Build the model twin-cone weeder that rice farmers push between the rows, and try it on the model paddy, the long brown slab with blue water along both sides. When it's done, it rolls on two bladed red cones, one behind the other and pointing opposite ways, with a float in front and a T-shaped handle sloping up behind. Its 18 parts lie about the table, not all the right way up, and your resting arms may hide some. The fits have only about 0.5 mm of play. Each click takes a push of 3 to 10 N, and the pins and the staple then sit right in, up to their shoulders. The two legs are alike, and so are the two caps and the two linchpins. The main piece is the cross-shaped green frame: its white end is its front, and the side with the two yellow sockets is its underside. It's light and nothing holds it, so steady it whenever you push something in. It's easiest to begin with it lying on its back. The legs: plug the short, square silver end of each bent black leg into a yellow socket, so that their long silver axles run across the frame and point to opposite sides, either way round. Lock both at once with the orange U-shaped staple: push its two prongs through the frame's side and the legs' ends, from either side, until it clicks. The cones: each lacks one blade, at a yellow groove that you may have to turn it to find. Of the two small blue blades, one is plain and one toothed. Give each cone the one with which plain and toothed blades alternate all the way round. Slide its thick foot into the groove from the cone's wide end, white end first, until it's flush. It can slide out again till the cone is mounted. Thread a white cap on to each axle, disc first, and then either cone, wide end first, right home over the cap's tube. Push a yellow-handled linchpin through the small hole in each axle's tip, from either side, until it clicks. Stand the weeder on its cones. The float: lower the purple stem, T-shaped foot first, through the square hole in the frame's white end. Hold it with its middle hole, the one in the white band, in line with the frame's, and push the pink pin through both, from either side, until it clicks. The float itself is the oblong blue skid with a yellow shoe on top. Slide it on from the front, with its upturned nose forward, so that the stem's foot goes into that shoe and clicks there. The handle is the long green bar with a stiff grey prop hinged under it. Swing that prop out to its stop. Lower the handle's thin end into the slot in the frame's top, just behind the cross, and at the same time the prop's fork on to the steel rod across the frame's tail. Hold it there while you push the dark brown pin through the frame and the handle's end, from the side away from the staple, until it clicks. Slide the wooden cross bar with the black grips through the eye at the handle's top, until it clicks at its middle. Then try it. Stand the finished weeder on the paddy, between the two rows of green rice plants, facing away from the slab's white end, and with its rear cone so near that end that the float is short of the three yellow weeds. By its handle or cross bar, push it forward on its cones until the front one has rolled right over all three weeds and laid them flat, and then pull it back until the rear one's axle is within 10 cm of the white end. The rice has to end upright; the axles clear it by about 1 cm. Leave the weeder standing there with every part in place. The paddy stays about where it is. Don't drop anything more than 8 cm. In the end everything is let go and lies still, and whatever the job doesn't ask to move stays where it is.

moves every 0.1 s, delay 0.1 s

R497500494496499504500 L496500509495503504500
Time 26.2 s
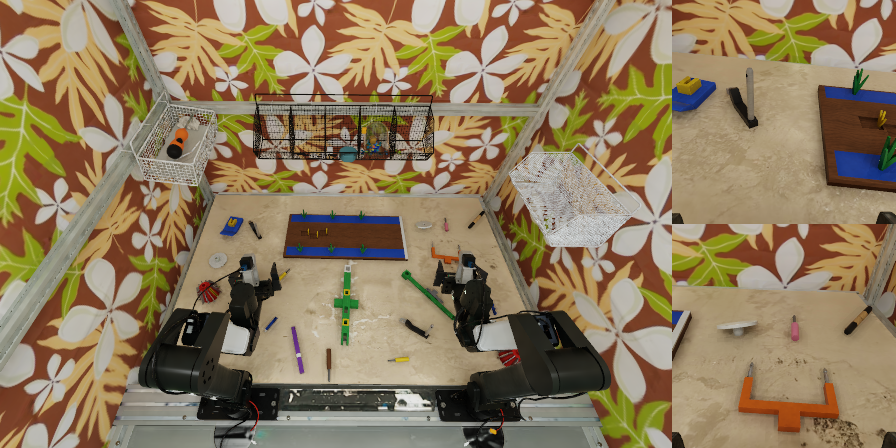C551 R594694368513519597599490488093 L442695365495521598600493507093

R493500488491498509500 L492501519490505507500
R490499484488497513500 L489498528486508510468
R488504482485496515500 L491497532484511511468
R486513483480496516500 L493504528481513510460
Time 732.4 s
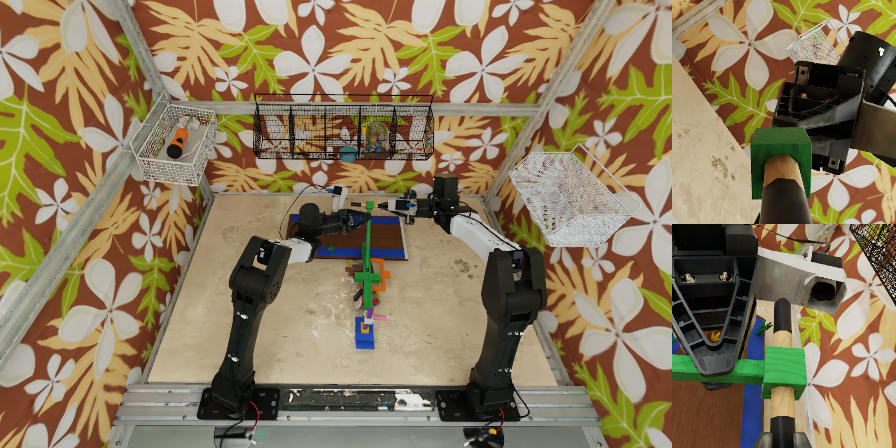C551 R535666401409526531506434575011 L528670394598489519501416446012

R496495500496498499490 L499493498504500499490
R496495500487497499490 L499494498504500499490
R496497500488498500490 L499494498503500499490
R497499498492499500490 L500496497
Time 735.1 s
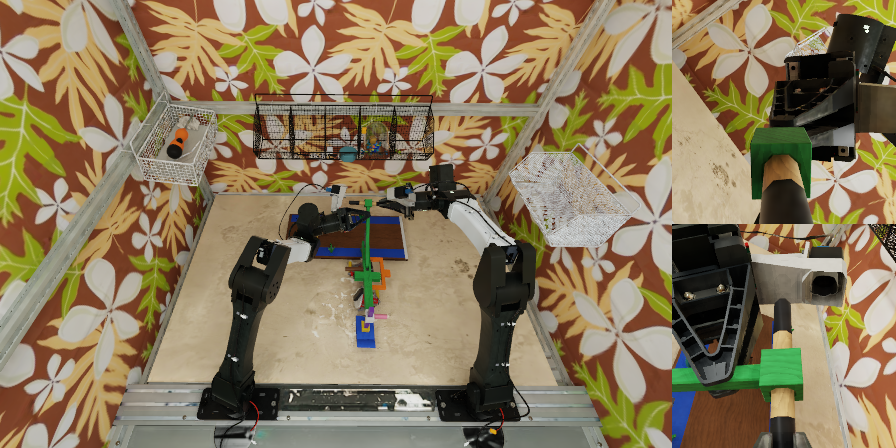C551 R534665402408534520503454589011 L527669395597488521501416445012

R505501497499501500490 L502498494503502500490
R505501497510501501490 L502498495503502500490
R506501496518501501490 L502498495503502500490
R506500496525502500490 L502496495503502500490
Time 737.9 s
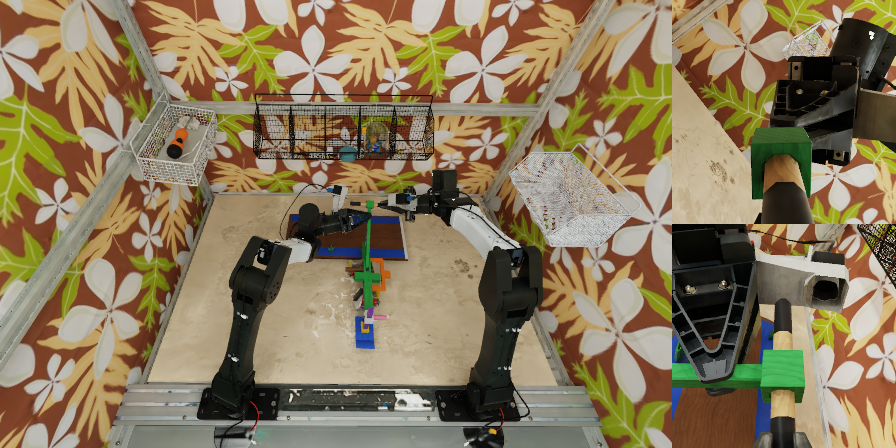C551 R535665401408530526504442581011 L528669394598488518500417444012

R501502500
R501502500
R501502500
R501501500
R501501500
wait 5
R502501501495500500490
R502502501491500501490
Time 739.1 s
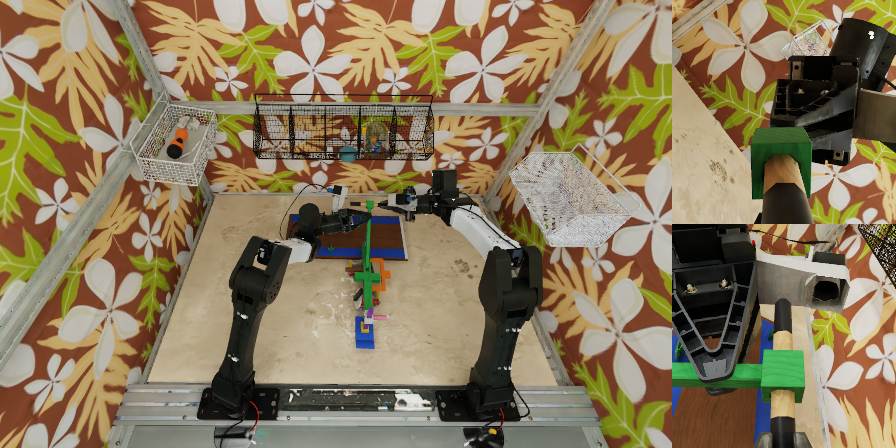C551 R535665401408530525503442581011 L528669393598488518500417444012

R503502501487500501490
R503503501486500502490
R504503501485500501490
R506503501484500501490
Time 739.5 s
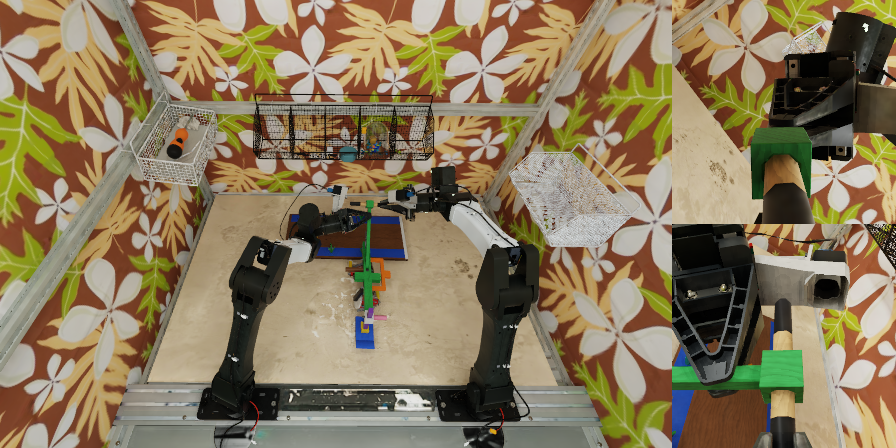C551 R535665401408532521502450587011 L528669394597488519500417444012

R507503500491501501490 L500499499
R509502498498501502490 L500498498
R510502497509502502490 L500498497
R511501497517502501490 L500497497503502500490
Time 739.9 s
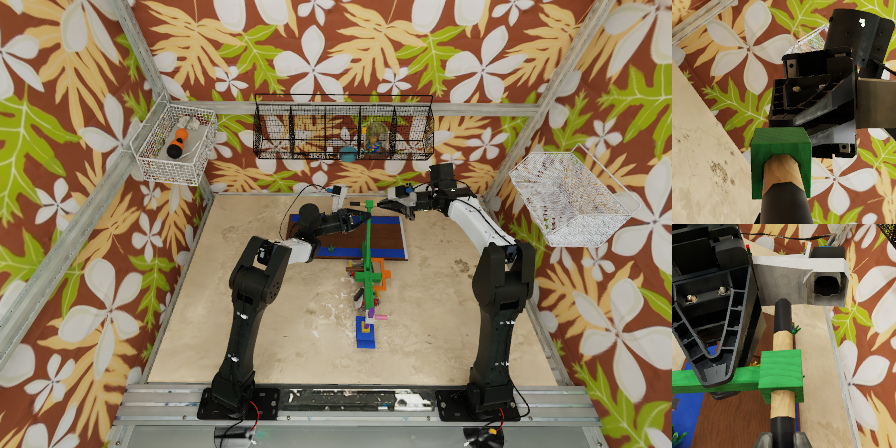C551 R535666401408533519503454589011 L528670394597489520501415447012

R511497497525503500490 L499494498504501500490
R510496499528503500490 L497493500505500500490
R508495500526502500490 L496494502505499500490
R507496502523501499490 L494494503504499499490
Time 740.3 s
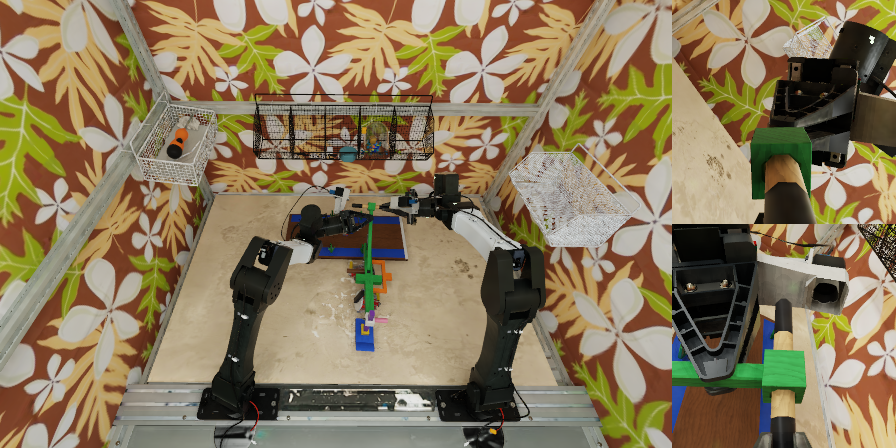C551 R537666399408527528506438578011 L529670392598489517500416446012

R506496503514500499490 L494495504504499499490
R506496503507500499490 L494495504504499500490
R506497503497499499490 L494495504504499500490
R506497504488499499490 L494495504504499500490
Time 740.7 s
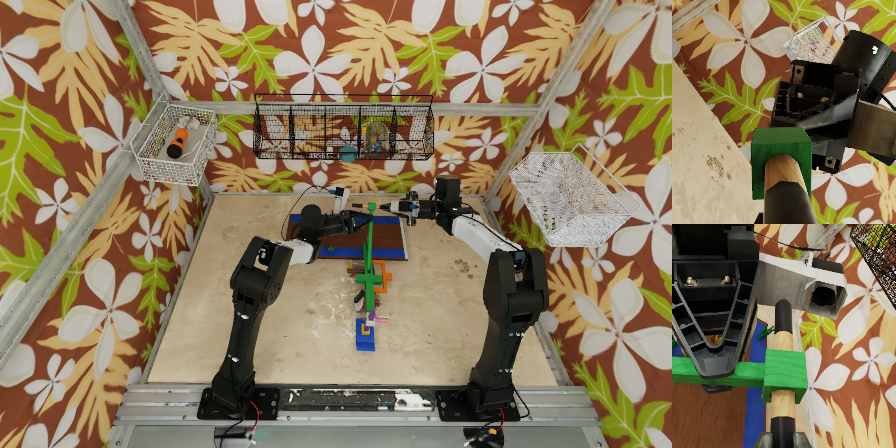C551 R536666400408526529505435576011 L529670392598488518500416446012

R506497504489499499490 L494495504504499500490
R507498502493500500490 L495495503503500500490
R508498501497501499490 L496496502503500500490
R508498502 L496496502
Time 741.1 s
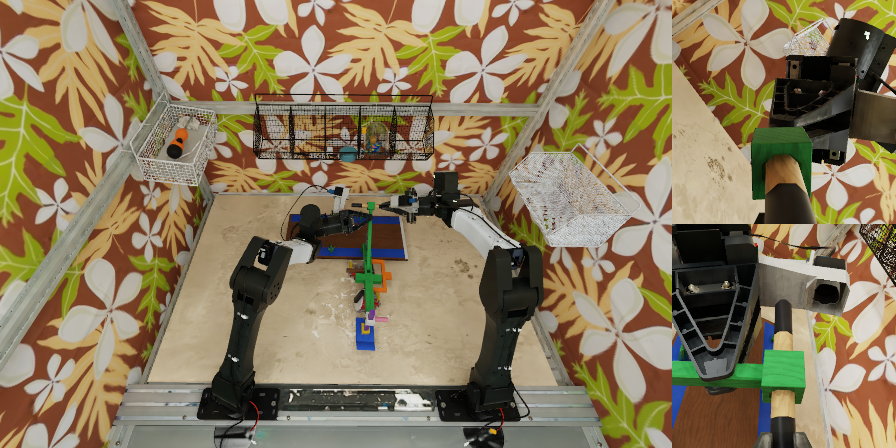C551 R536666400407529524503442582011 L529670393598488518500416445012

R508498502 L496496503
R508499503 L496496504
R508499504 L496496504
R508499504 L496496504
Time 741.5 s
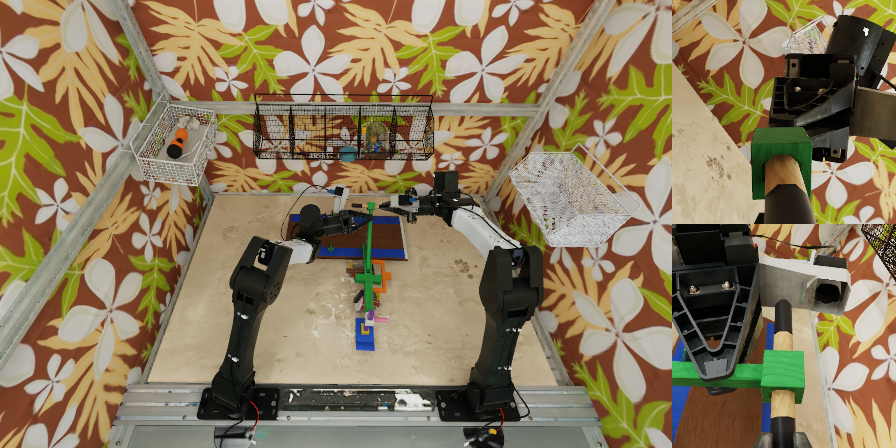C551 R536665400407529523503443582011 L529670392598488517499416445012

R508499504 L496496504
R508499504 L496496504
R508499504 L496496504
R508499504 L496496504
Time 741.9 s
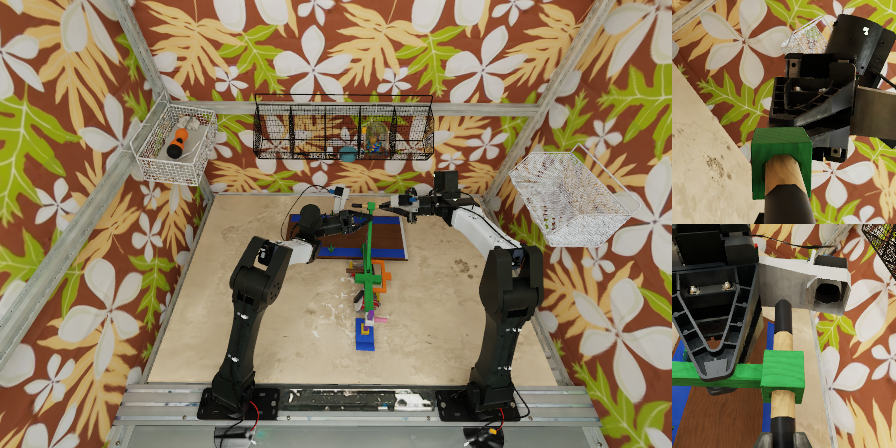C551 R536665400407529523503443582011 L529670392598488517499417445012

R507500504 L496497504
R507500504 L496497504
R507500504 L496497504
R507500504 L496497504
R507500504 L496497504
R507500504 L497497503
R507500503 L498498502
R507501503 L499498502
R506501503 L499498502
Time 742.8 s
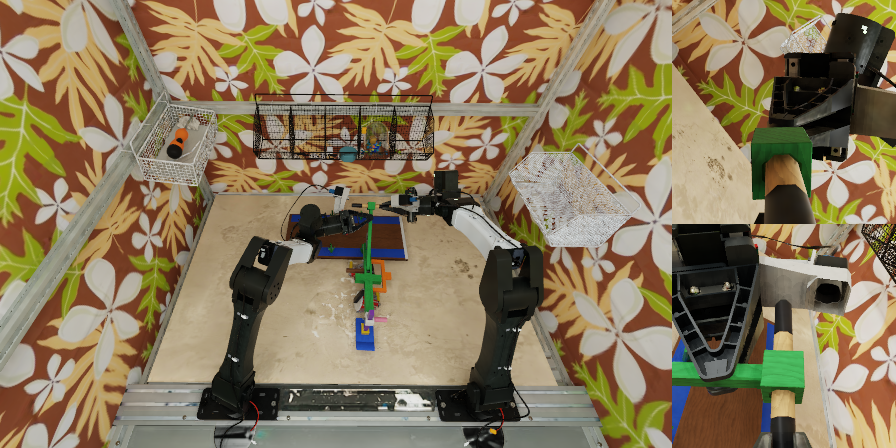C551 R536665399407529523502443582011 L529669392598488517500417444012

R506501503 L499498502
R507501503 L499498502
R507501503 L499498502
R507501503 L499498502
R506501503 L499498502
R506501503 L499498502
R506501503 L499498502
R506501503 L499498502
R506501503 L499498502
R506501503 L499498502
R506501503 L498498501
R506501503 L498499501
R506502503 L499499501
R506502503 L498499501
R506501503 L499499501
R506502503 L498499501
R506502503 L499499501
R506502503 L499499501
R506502503 L498499501
R506501503 L498499501
R506502503 L498499501
R506502503 L499499501
R503501502500502500516 L499499501
R500501501500501501516 L499499501
R498501500500500501514 L499499501
R489500493499497502500 L500504505497497500490
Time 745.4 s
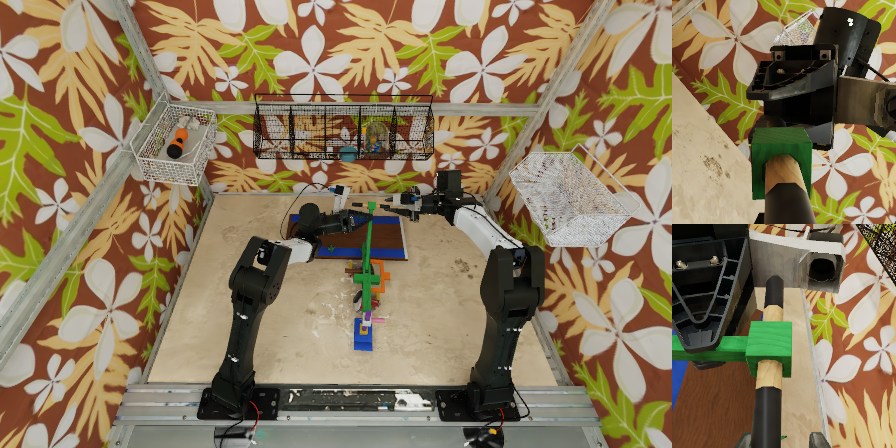C551 R539665402408530527505442581026 L528667391598487514498420440012

R486499491499496502500 L500506506495497500490
R486498490498496502500 L500509506495497500490
R486499489498495503500 L500509506494497500490
R486499489497495503500 L500510507494497501490
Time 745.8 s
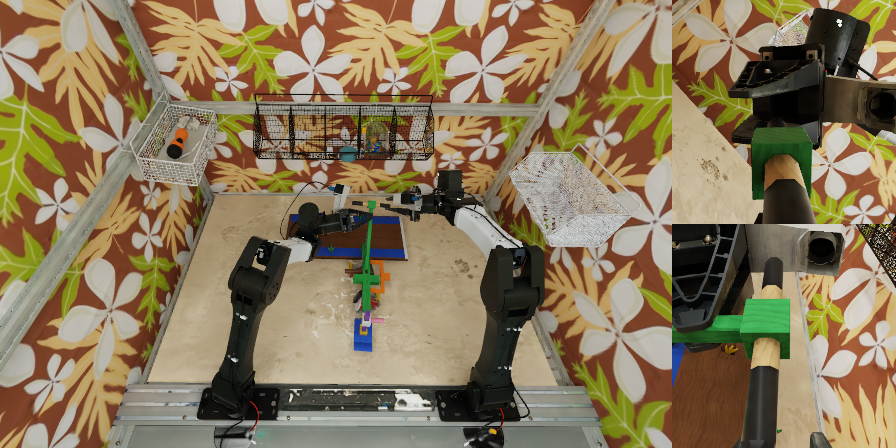C551 R539666403409530528505441580026 L528666391598486513497421439012

R486499488497495503500 L500511507494497501490
R486499488497495503500 L501511507494497501490
R486498488497495503500 L500511507494497501490
R486498488497495503500 L500512507494497501490
R486498488497495503500 L500512507494497501490
R486498488497495503500 L500512507494497501490
R486498488497495503500 L500512507494497501490
R489498489497496503500 L500512507494496501490
R489498489498496503500 L500512507494497501490
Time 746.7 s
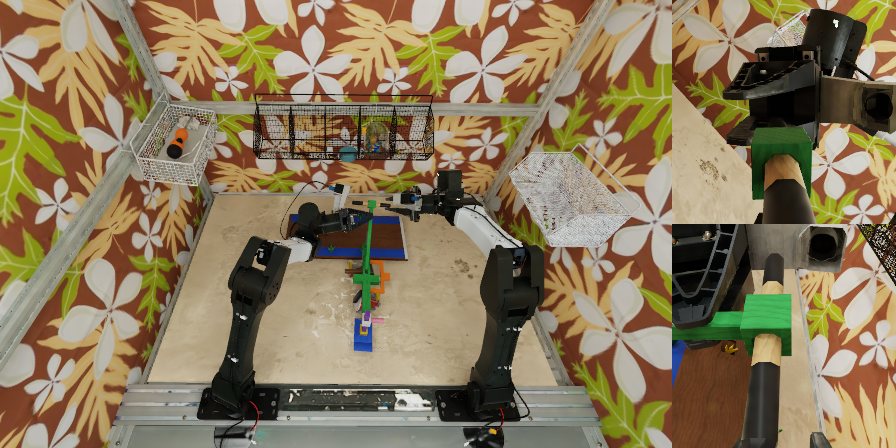C551 R539666402409530527505442581026 L528666391598486513497421439012

R491497491499496502500 L500511507494497501490
R494494493500497502500 L501512506494497501490
R495493494500497502500 L501512506494497501490
R495493494500497502500 L500511507494497501490
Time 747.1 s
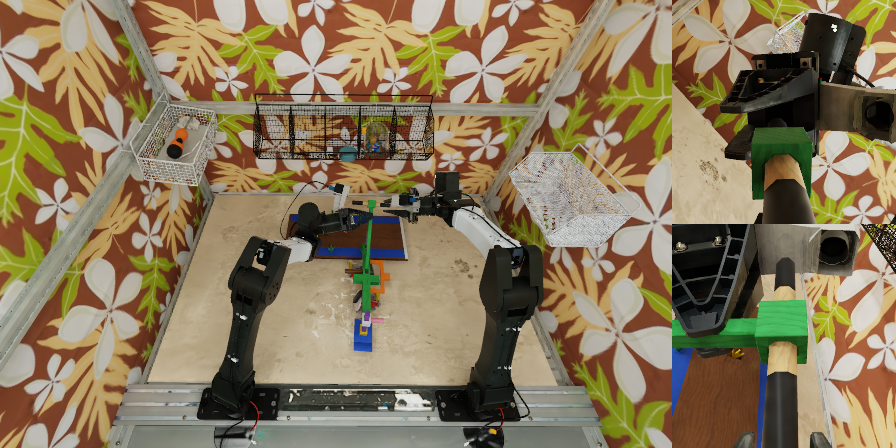C551 R538667401408530526505443582026 L528666391598486513497421439012

R495493494500497502500 L500512506494497501490
R495493494500497502500 L500512506494497501490
R495493494500497501500 L500512506495497501490
R495494495 L500512506495497501490
R496494496 L501512506495497501490
R496494496 L500512506495497501490
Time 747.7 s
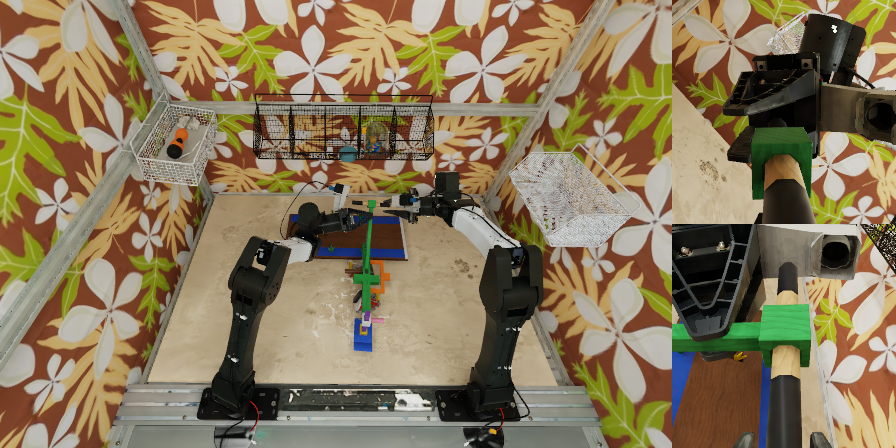C551 R537667401408530525504443582026 L528666391598486513497420439012

R496493496 L500512506495497501490
R496493497 L500512506495497501490
R496493497 L501511506495497501490
R496493497 L500512506495497501490
R496493497 L501511506495497501490
R496493497 L501511505495497501490
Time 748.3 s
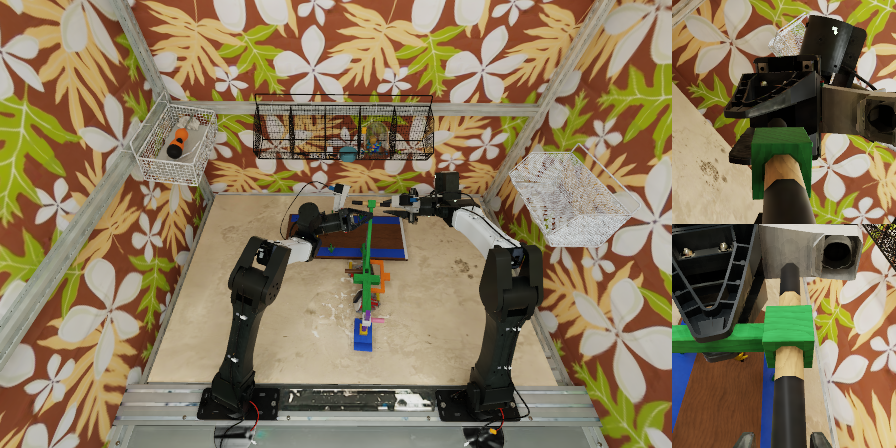C551 R537667401408530525504444583026 L528666391598486514497420440012

R496494497 L500511505495498501490
R498496497 L501511505495498501490
R499498498 L501511505495498501490
R500498499 L501511505495498501490
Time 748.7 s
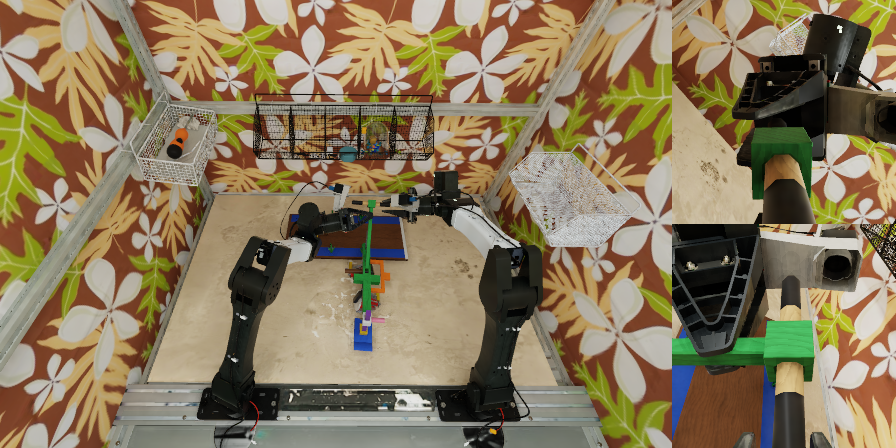C551 R536666400407529524503444583026 L528666391598486514497420440012

R500498499 L501511505496498501490
R500498499 L501511505496498501490
R500498499 L500510504496498501490
R500498499 L501510504496498501490
R500498499 L501510504496498501490
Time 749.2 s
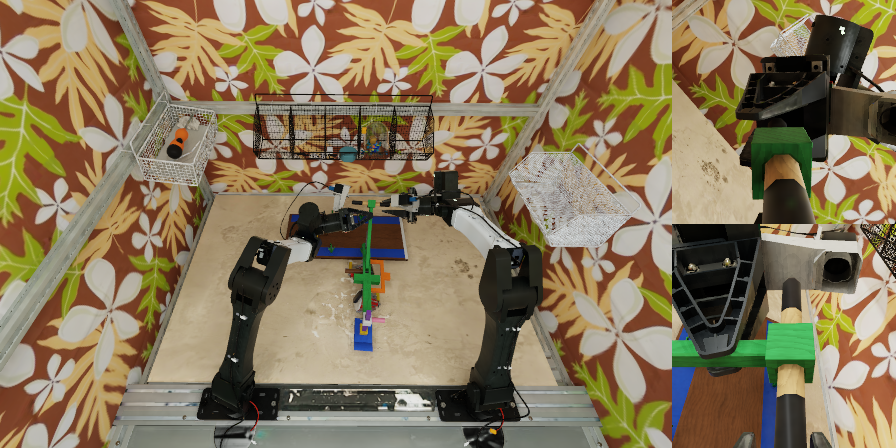C551 R536666400407529524503444583026 L528666392598486515498419441012

R500498499 L501510503497498501490
R500498499 L501509503497499501490
R500498499 L501509503497499501490
R500498500 L501509503497499501490
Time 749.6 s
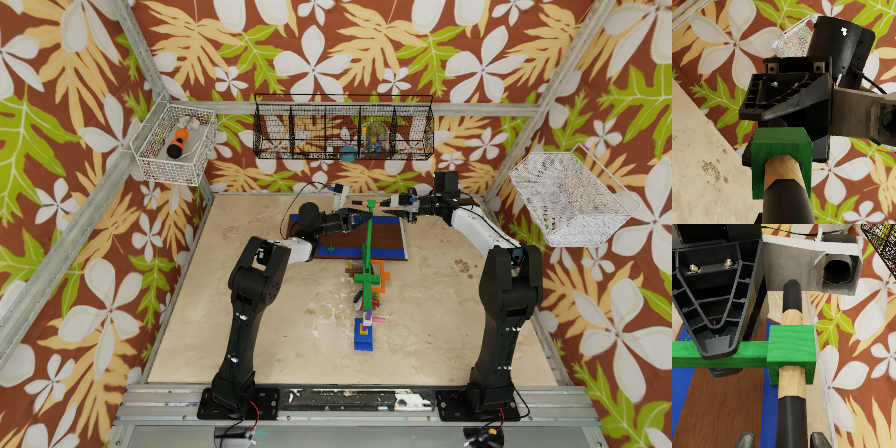C551 R536666400407529524503443582026 L528666392598487515498419441012

R512495497500500501506 L501509503497499501490
R523492493500500501506 L501509502497499501490
R529492486497501502500 L501508502
R534492480495502502500 L500508502
R527496472490504503500 L500507502
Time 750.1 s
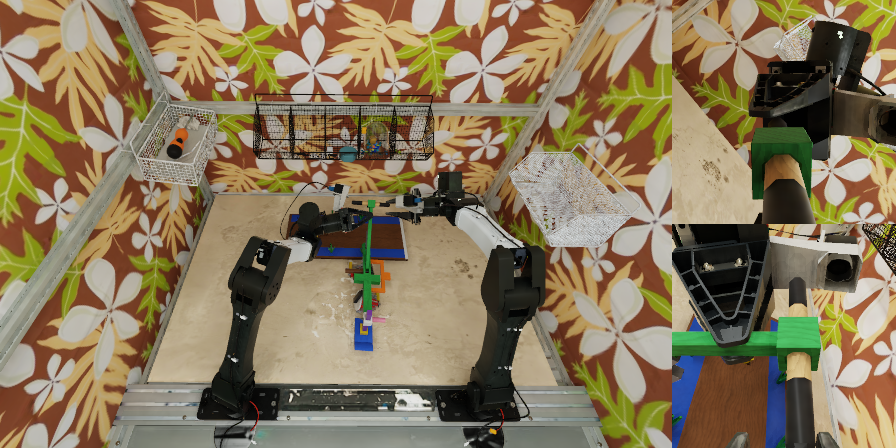C551 R542665398407529523504445584032 L528667392598487516498418442012

R518502467486506505500 L501507501
R510509468482507506500 L501507501
R507509474481508507500 L500507501
R506506483482510507514 L500507501
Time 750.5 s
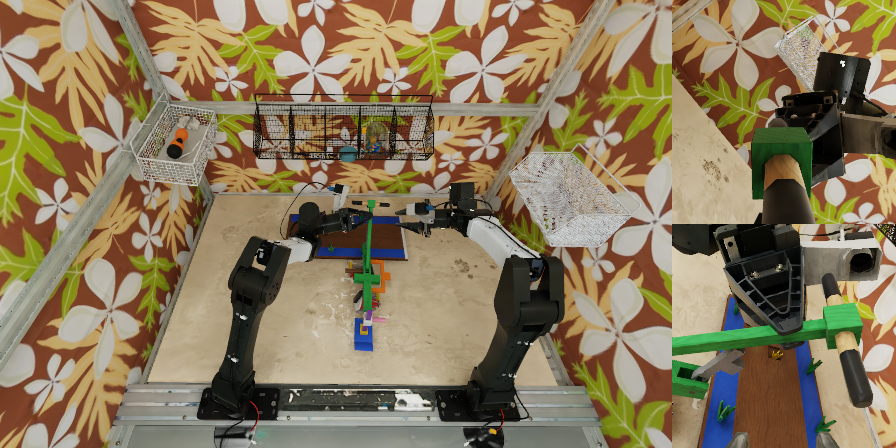C551 R545668387407529522510460591032 L528667392598487516498418442012

R506505485482510508514 L501507501
R505504487482511508508 L500507501
R504504489481511508500 L500507501
R503504491481511508500 L500507501
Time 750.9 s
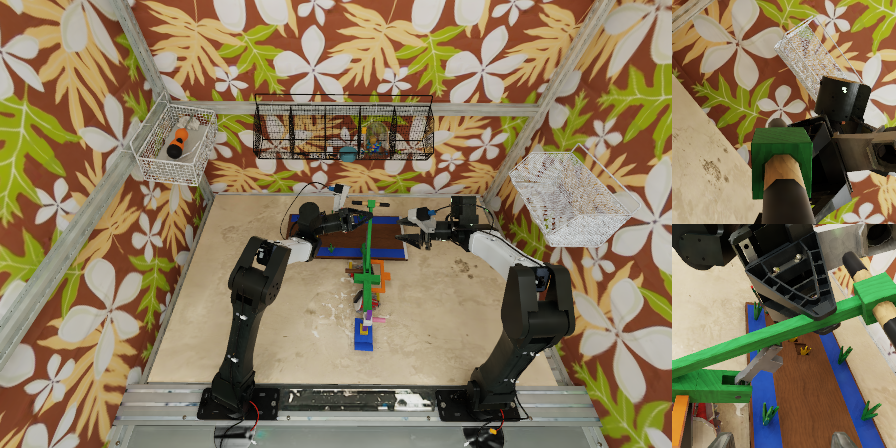C551 R546672381407527524519480596046 L528667392598487516498418442012

R502505492481511508500 L501507501
R501506494482511508500 L500507501
R500507495482512508500 L501507501
R498506497482511508500 L500507501
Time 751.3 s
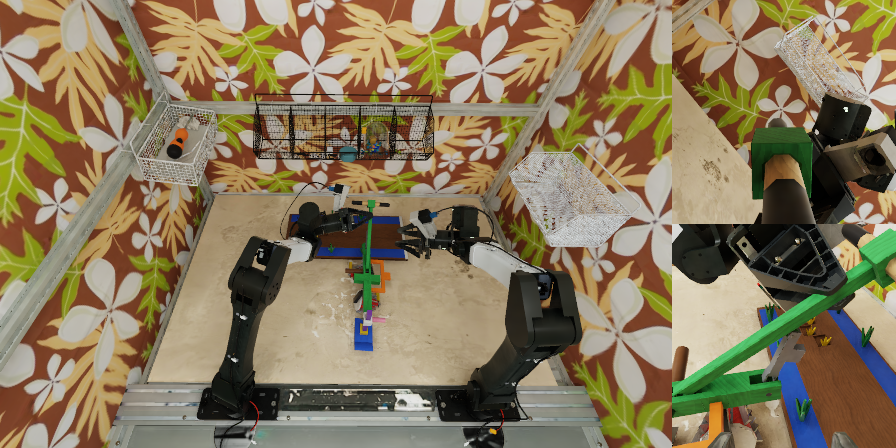C551 R546676377407525526528502596046 L528667392598487516498418442012

R497506498482511508500 L501507501
R496505500482511508500 L501507501
R496505500482512508500 L500507501
R494505502483512509500 L500507501
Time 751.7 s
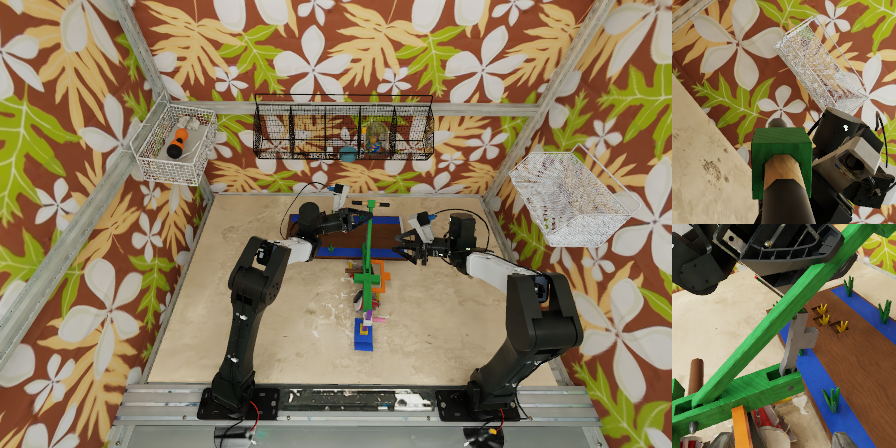C551 R544680374407524527533524591046 L528667392598487516498418442012

R494504503483512509500 L500507501
R493504506483512510500 L501506501
R493505508483512510500 L501506501
R492508510482511511500 L500506501
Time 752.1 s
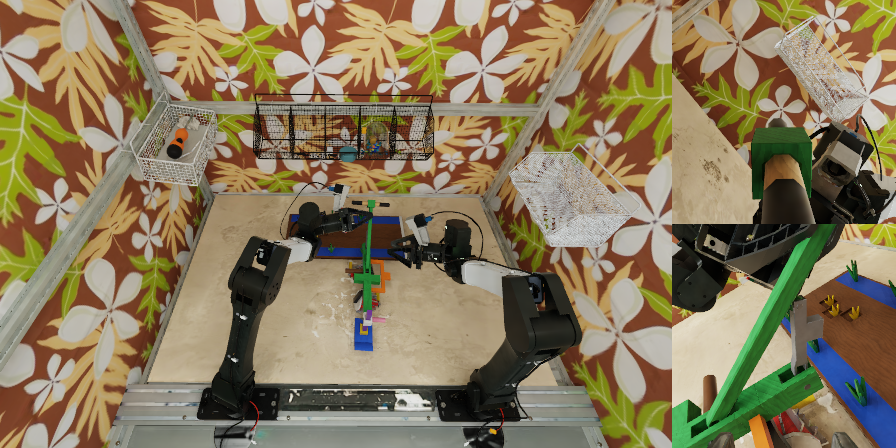C551 R540681373407521530536543583046 L528667392598487516499418442012

R492513512481511510500 L500506501
R495512512485510508500 L501506501
R496509512489509506500 L500506501
R497506512493508505500 L501506501
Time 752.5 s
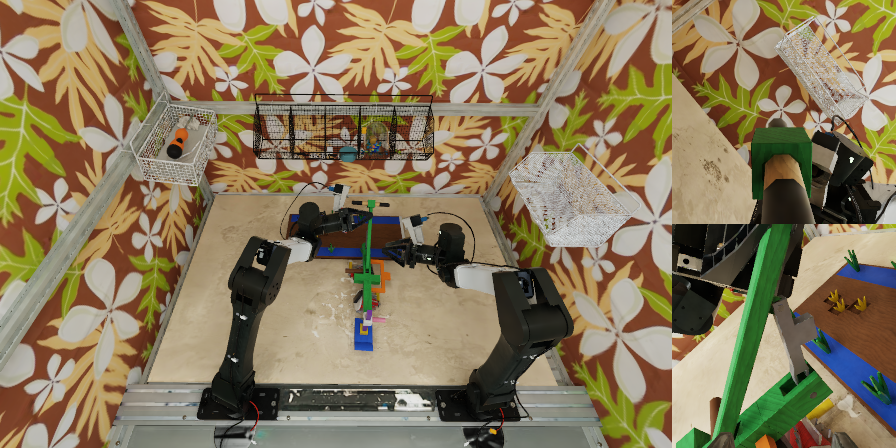C551 R537684375407518532536559572046 L528667392598487516499418443012

R497507513494507504500 L501506501
R497508513494507504500 L500506501
R497507513494507504500 L500506501
R496504514495507504500 L501506501
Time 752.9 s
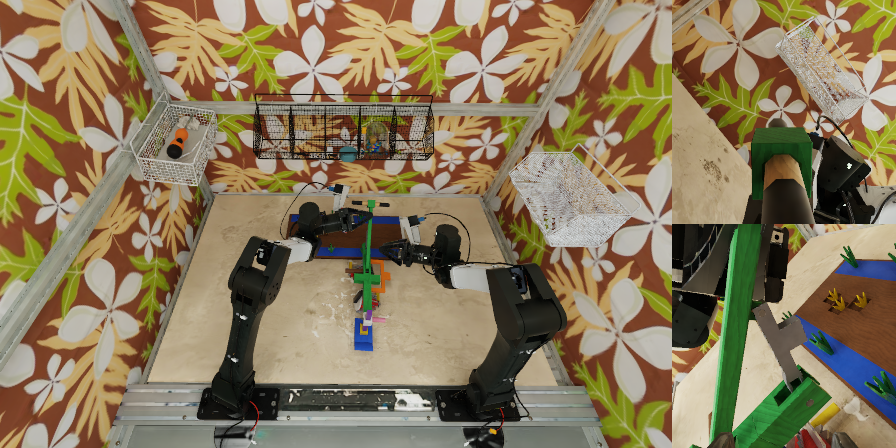C551 R535686376407517533535567565046 L528667392598487516499418443012

R498502513497506503500 L501506501
R500501513499506502500 L501506501
R502499512501505501500 L500506501
R502498511502505501500 L500506501
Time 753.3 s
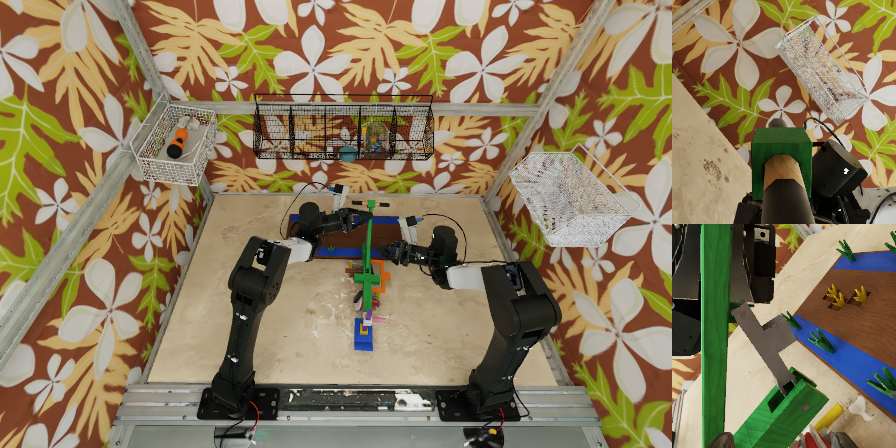C551 R534687377407517533535570562046 L528667392598487516499418443012

R502498510502505500500 L501506501
R502499510502505500500 L501506501
R502499510502504500500 L500506501
R502499509502504500500 L500506501
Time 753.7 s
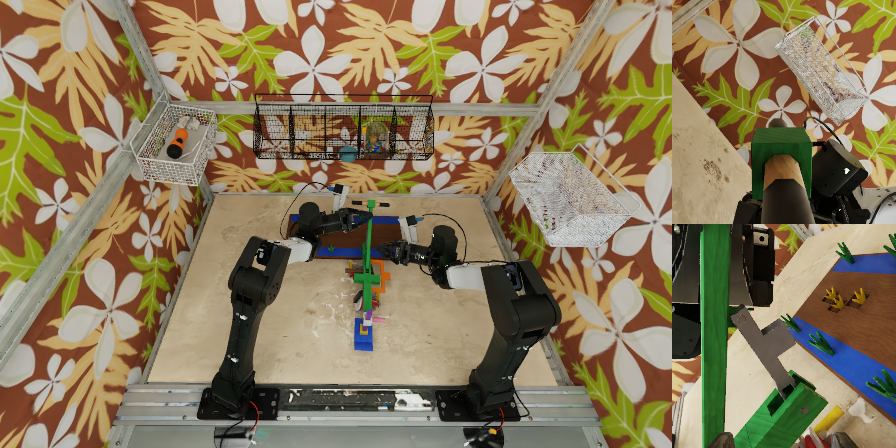C551 R534687377407517533535570562046 L528667392598487516499418443012

R502499509502504500500 L501506501
R502500509502504500500 L500506501
R502500509502504500500 L500506501
R502500509502504500500 L501506501
R502500509502504500500 L500506501
R502500509502504500500 L500506501
R502500508502504500500 L501506501
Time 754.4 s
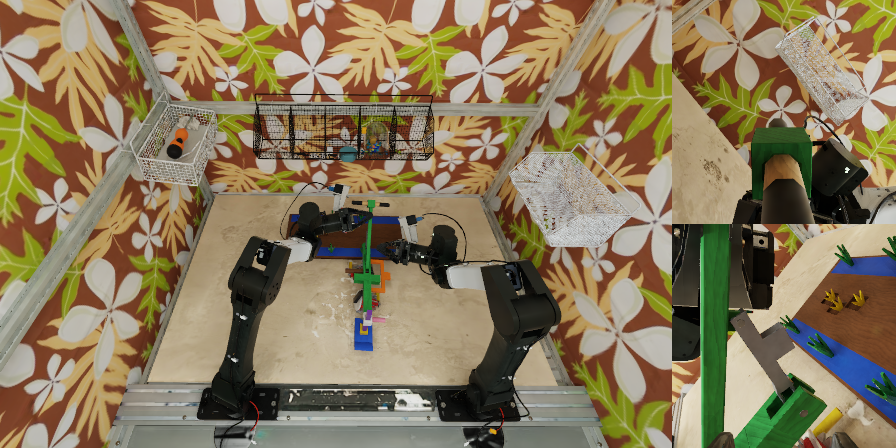C551 R534687378408517534536570562046 L528667392598487516499418443012

R502499506502503500500 L501506501
R501499503 L500506501
R501499502 L500506501
L500506501
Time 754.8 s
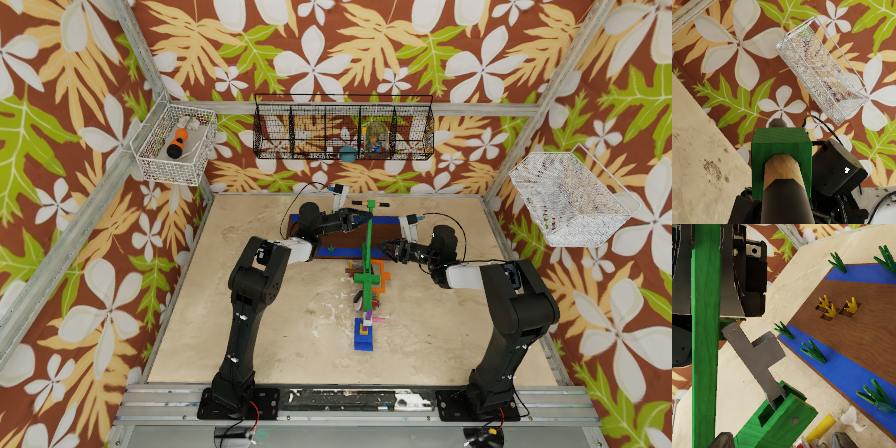C551 R534687379408516537537569562046 L528667392598487516499418443012

L500506500
L500506501
L501506501
L501506500
L500506500
